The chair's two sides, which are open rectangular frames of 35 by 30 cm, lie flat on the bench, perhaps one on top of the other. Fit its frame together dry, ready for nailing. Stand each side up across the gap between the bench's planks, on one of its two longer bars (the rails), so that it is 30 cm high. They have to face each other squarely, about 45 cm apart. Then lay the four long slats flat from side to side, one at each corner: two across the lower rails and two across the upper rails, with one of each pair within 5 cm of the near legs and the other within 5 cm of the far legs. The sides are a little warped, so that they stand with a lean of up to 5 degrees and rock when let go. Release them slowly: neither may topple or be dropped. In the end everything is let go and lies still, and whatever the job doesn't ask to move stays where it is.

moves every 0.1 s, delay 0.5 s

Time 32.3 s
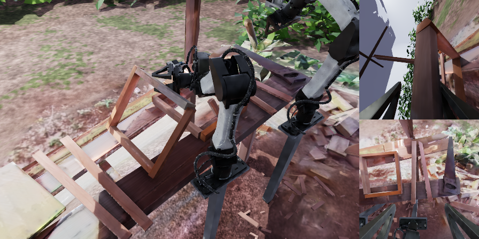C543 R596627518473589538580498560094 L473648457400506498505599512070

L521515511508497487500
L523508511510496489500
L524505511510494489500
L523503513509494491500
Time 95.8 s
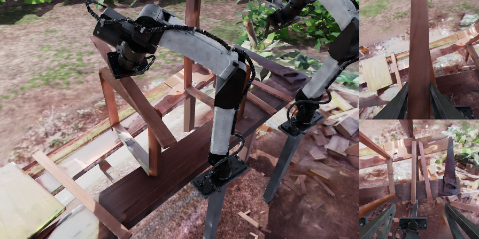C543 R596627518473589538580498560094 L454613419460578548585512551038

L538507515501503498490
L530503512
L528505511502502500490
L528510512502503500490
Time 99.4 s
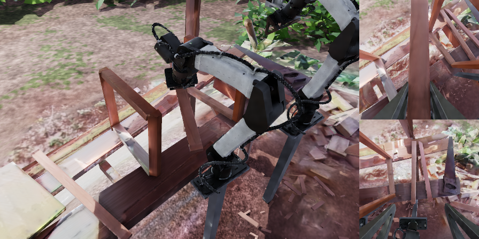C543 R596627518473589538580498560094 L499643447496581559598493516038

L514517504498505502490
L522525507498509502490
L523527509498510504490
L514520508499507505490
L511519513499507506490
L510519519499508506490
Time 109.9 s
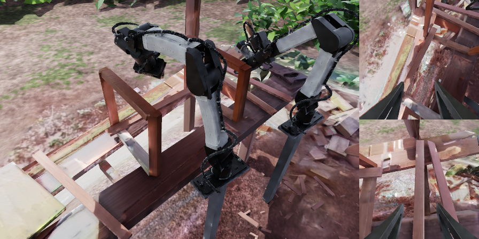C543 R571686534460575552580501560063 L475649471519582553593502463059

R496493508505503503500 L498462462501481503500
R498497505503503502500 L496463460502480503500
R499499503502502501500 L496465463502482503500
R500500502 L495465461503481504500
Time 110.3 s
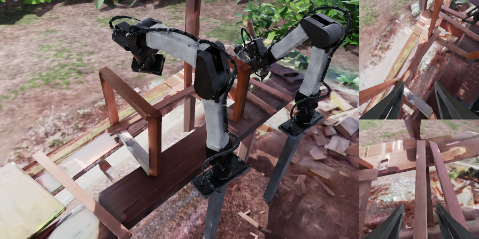C543 R568692536457572555580501560063 L473640462510582556598502480059

L495465460503481505500
R501503500 L495469463503482505500
R501503499 L494471461503482505500
R500502499 L493474460503482505500
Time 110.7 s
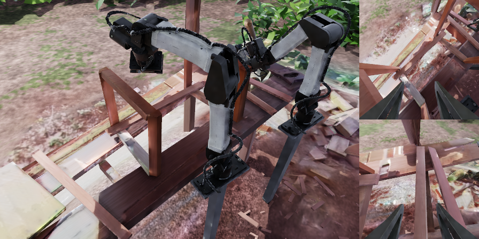C543 R567690538456568559580501559063 L471632451499581558600501499059

L494476463502483505500
L495477463503483505500
L495479462503482505500
L495481465503484505500
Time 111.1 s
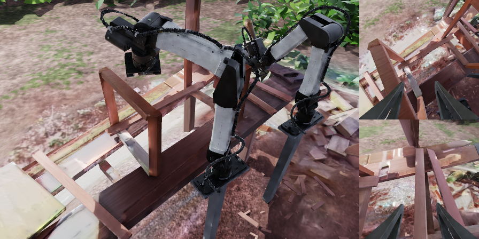C543 R567690538457567560581500558063 L468626439487580559598501519059

L495484464503483504500
L494487464503483504500
L495488467503485504500
L494488466503484505500
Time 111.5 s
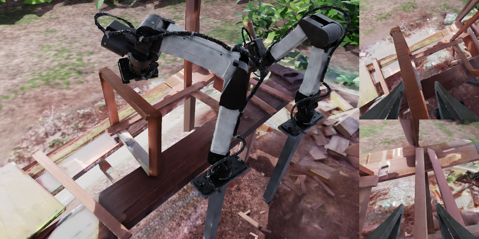C543 R567690538457567560581500558063 L463622427475579557592502538059

L492487466504484506500
L492487468504485506500
L489486468504485508500
L489486471504487508500
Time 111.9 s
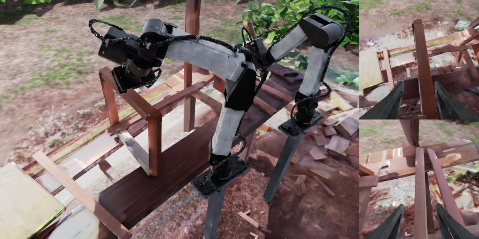C543 R567691538457567560581500558063 L459620414464578551582501557059

L489487473503487508500
L491485481502491509500
L492486486502493508500
L493486487502494508500
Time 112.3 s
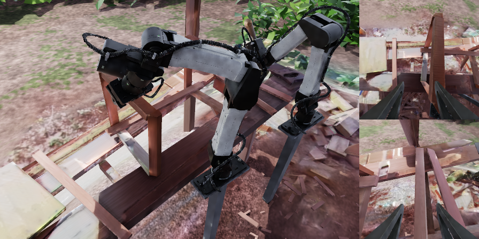C543 R567691538457567560581500558063 L457621401456578545570499571059

L493486488501494508500
L494487490501495508500
L494487492501497508500
L494487492500497508500
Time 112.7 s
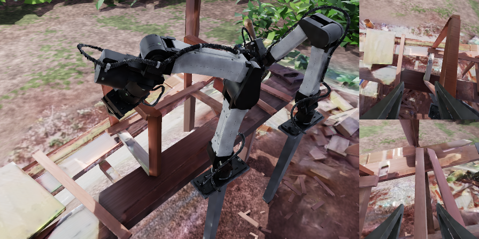C543 R567691538457567560581500558063 L454622392449576540559497581059

L494486493500497508500
L494487493500497508500
L495488494500498507500
L496488497500499507500
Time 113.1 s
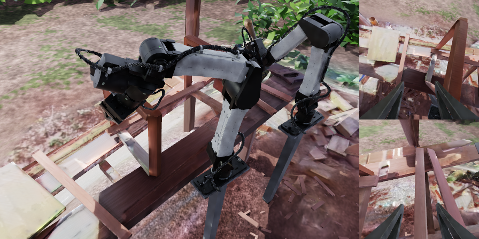C543 R567691538457567560581500558063 L453622388446576537553496585059

L496487500500500507500
L496487501500500507500
L496487501500501507500
L496487501500501507500
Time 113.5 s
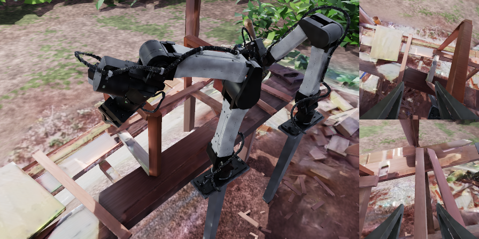C543 R567691538457567560581500558063 L452621385444575535549496587059

L497488501499501506500
L499490501499501505500
L500491501499500504500
L501493501499500503500
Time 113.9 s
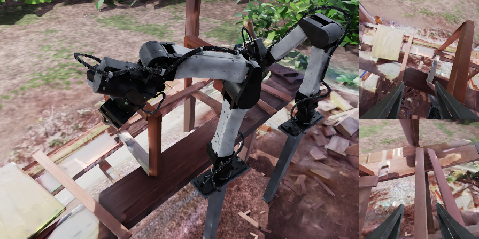C543 R567691538457567560581500558063 L452621384443575535548496587059

L501496500
hold
hold
hold
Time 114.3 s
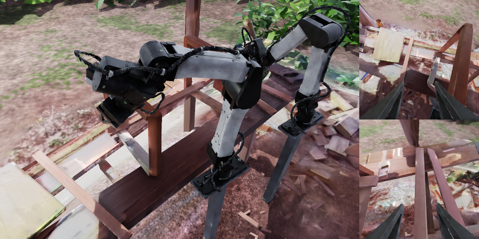C543 R567691538457567560581500558063 L451620384441573535549498587059

R494510510495500496500
R487519519490500493500
R483521524488500492500
R485520522490500492500
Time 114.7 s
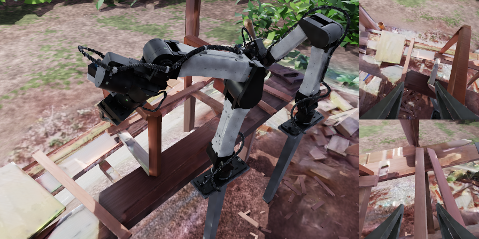C543 R567691538457567560581500558063 L451618384439571535549499587059

R490521516491500493500
R493523511491500494500
R495520509492500495500
R497514506495500497500
R498510505
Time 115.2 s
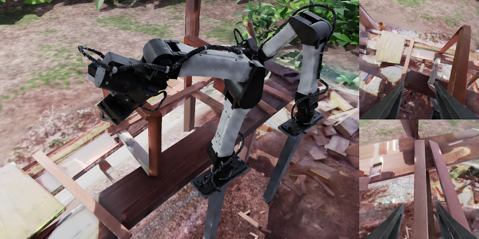C543 R563697542461575554581500558063 L451618384439571535549499587059

R500509504
R499508504
R498506505
R498505506
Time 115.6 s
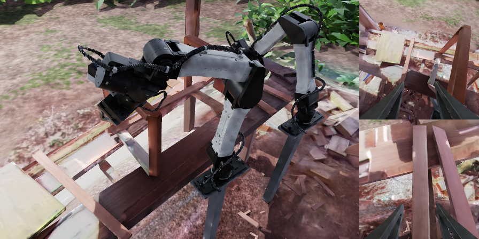C543 R560705547467582546581500558063 L451618384439571535549499587059

R497504507503500502500
R497504507503500502500
R498502506
R498500505
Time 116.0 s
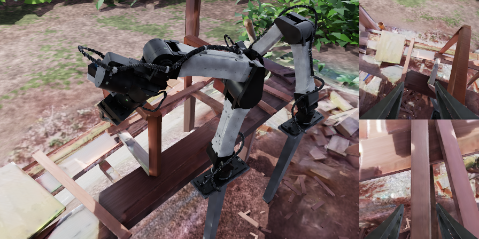C543 R561709546469584544581500558063 L451618384439571535549499587059

R499499505
R499499504
R499499504
R499500503
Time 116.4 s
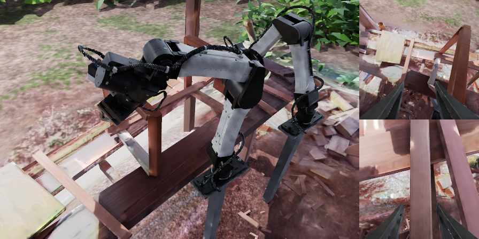C543 R560711546469584544581500558063 L451618384439571535549499587059

hold
hold
hold
hold
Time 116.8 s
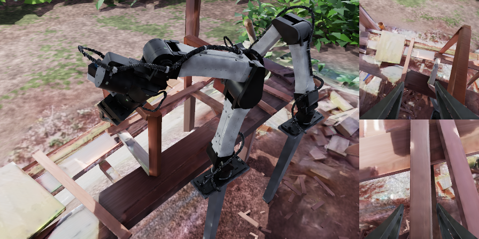C543 R560711547468584545581500558063 L451618384439571535549499587059

hold
hold
R501501499499500500460
R501501499499500500460
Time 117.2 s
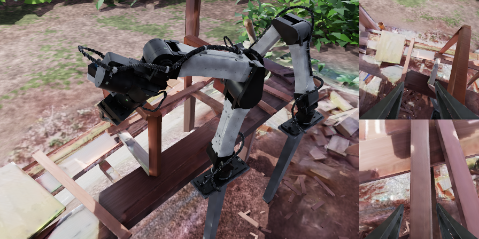C543 R560711548467583546581500558063 L451618384439571535549499587059

R501500499499500500460
R501500499499500500463
R501500499499500500463
R501500499499500500463
hold
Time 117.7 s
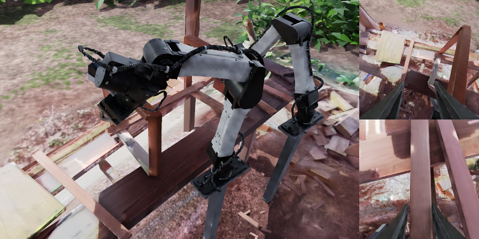C543 R560711548467583546581500558041 L451618384439571535549499587059

hold
R501487499
R501473499
R506455497499503499490
R510438497499506500490
R509420498500509501490
R507407502501513502490
R505426504502512502490
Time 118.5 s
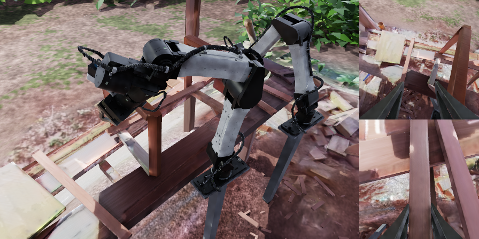C543 R560711548467583546581500558038 L451618384439571535549499587059

R504429497501512501490
R504432487499511499490
R502422478498509499490
R499430484502507501490
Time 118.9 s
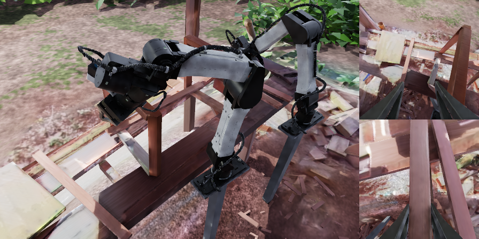C543 R563702544470586541582501557038 L451618384439571535549499587059

R501426480503506502490
R504429474501505500490
R503422466501504500490
R502433474503503501490
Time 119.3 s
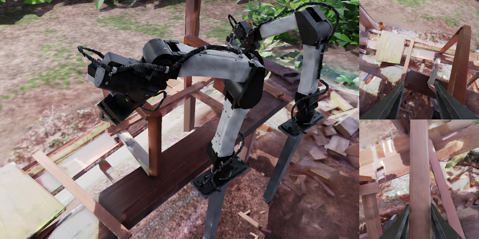C543 R563682543474587542587503549038 L451618384439571535549499587059

R504432470504502502490
R505433465503501501490
R500427457503498501490
R501438467504499502490
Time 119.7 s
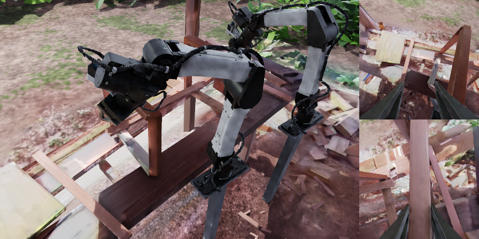C543 R561665537474588540588504547038 L451618384439571535549499587059

R502438464505499502490
R499442460505498502490
R490437452506495502490
R485444454506494503490
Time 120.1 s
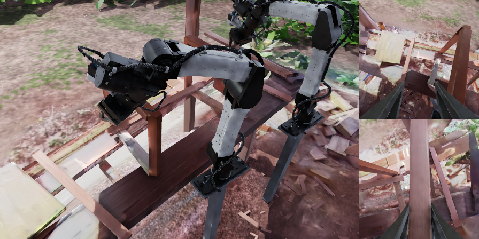C543 R558649528473588539587505549038 L451618384439571535549499587059

R487458461505495502490
R489474469504497499490
R493484480503499498490
R489485479504498499490
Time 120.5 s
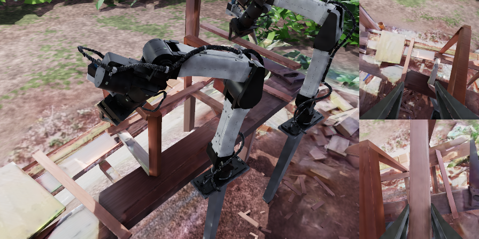C543 R555636518470587538584506554038 L451618384439571535549499587059

R486484477505497501490
R479482471506495502490
R484484478506496502490
R484488480506497502490
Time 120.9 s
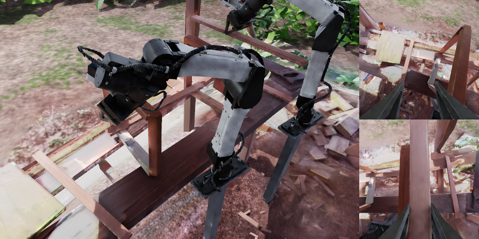C543 R545621502461585536575507565038 L451618384439571535549499587059

R483491480506497501490
R477492474506495502490
R480491480505496503490
R481495481505496502490
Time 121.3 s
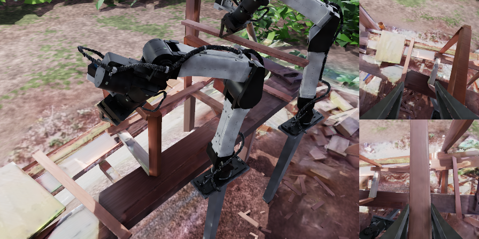C543 R538620492459585533569505572038 L451618384439571535549499587059

R479496482506496503490
R473498477506495503490
R477496481505496504490
R474498484505496504490
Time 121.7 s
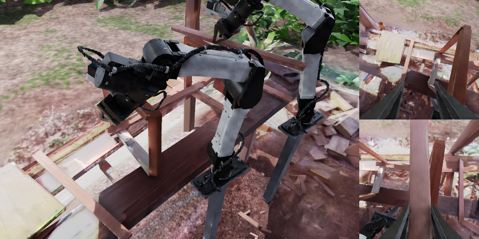C543 R531621483458585531562503578038 L451618384439571535549499587059

R473500485506496505490
R469502481506494505490
R474499484506495506490
R473503485506494505490
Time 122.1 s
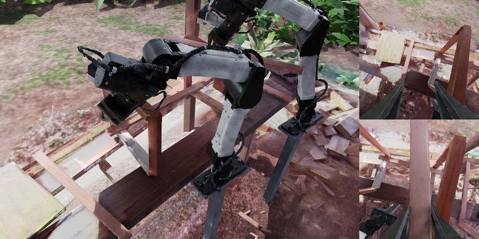C543 R525626475459587528555500584038 L451618384439571535549499587059

R472506486506493505490
R471511485506492504490
R471517484506492502490
R473517486506492502490
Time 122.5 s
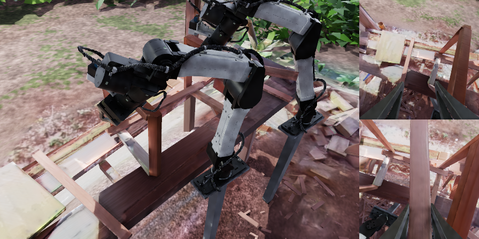C543 R519631468459588525549498587038 L451618384439571535549499587059

R476513488506493503490
R480508491505494504490
R482504492505495504490
R484502494504496504490
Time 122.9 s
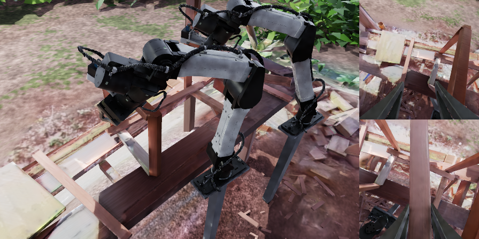C543 R512637462457587523542497591038 L451618384439571535549499587059

R486502494504496504490
R487502494504497503490
R488501494504497503490
R488500494503497503490
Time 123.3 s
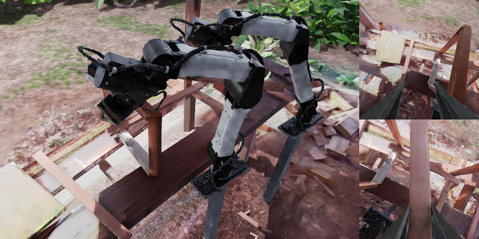C543 R507644459457588522536494593038 L451618384439571535549499587059

R488499495503497504490
R489497495503497505490
R491495495503498505490
R493495496503498504490
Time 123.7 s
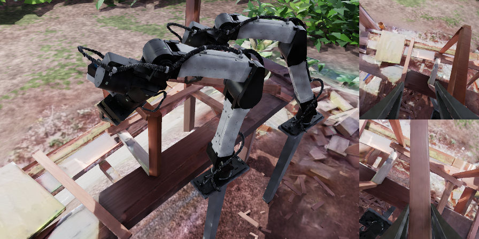C543 R504647457457588522533493594038 L451618384439571535549499587059

R494492496502499504490
R494492497502499504490
R494492498502499504490
R494492498502499504490
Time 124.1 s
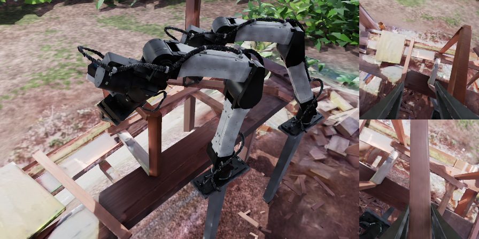C543 R503649457457588521531492595038 L451618384439571535549499587059

R495492498502499503490
R496493499502500503490
R497494501502501502490
R498494503502501502490
R498494503
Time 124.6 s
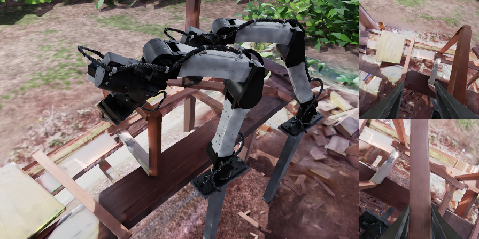C543 R502649456456587521530492595038 L451618384439571535549499587059

R499496502
R499497502
hold
hold
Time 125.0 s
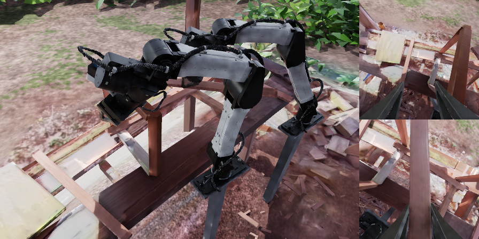C543 R501649455455587521529491595038 L451618384439571535549499587059

hold
hold
hold
R497510493500497500490
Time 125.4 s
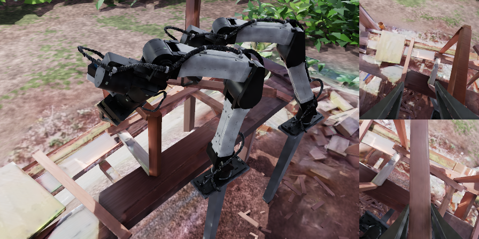C543 R501647455454586523529491595038 L451618384439571535549499587059

R493520487501495500490
R488532480502492500490
R487540474503489500490
R486538475502489501490
R483538477502489502490
R480538478502489504490
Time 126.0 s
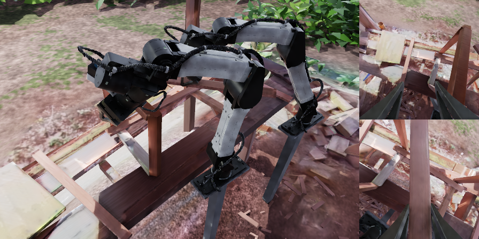C543 R500648455453585522529491595038 L451618384439571535549499587059

R479540477502489504490
R484532480502491503490
R482532480502490504490
R481532481502490504490
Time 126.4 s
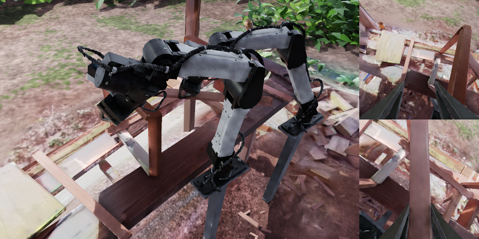C543 R497658448452585520519488597038 L451618384439571535549499587059

R479538480502488505490
R484534483501490503490
R483534481502489503490
R479532479502487504490
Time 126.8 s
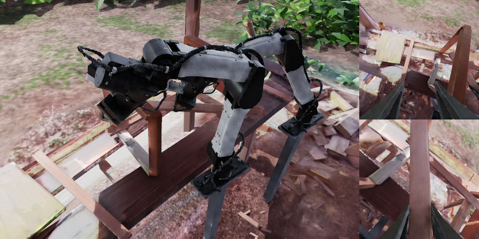C543 R492668443448583518510485598038 L451618384439571535549499587059

R476533476502485506490
R472534474503481506490
R469532473504478506490
R474521476503481506490
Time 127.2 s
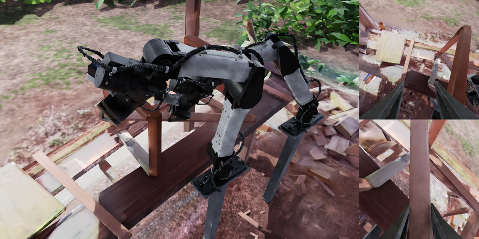C543 R487677439444581516503483598038 L451618384439571535549499587059

R473509479503478507490
R472497481503475508490
R476487486502472507490
R485485491502471505490
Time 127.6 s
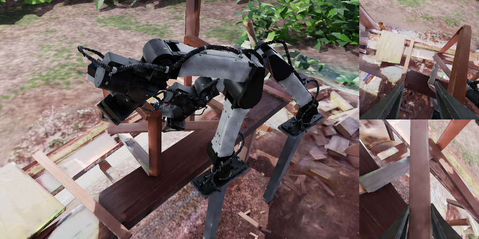C543 R480689434439578513491477597038 L451618384439571535549499587059

R504484501498473499490
R518481509494475494490
R532482512489478490490
R545481512485481487490
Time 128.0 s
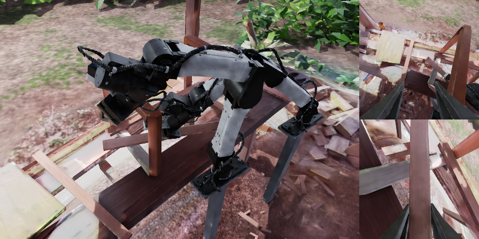C543 R474695430436577506473470591038 L451618384439571535549499587059

R542478504485485489490
R544481498484487490490
R547488494483488490490
R546493494484489490490
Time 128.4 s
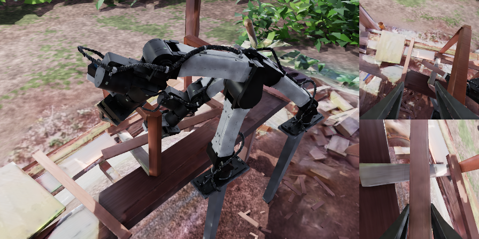C543 R473696432438578492452471583038 L451618384439571535549499587059

R541499490486492493490
R534500485489494496490
R528499481490495499490
R522497481492496500490
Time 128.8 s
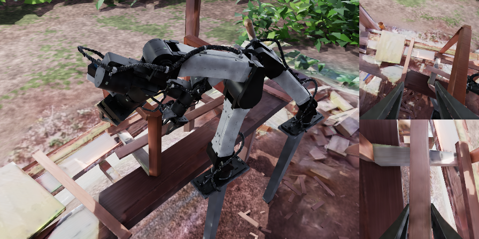C543 R483695437449583479441484579038 L451618384439571535549499587059

R520499481493497500490
R520500480493497499490
R521500479493497498490
R520499480494497498490
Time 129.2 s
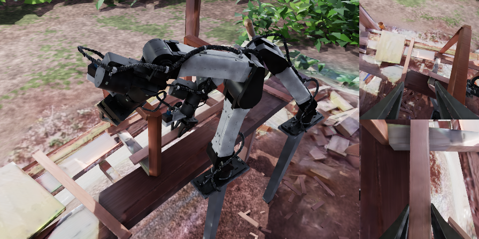C543 R493700437458586470437496577038 L451618384439571535549499587059

R520500482494497497490
R519502483494497496490
R519505483494497496490
R519507483494497496490
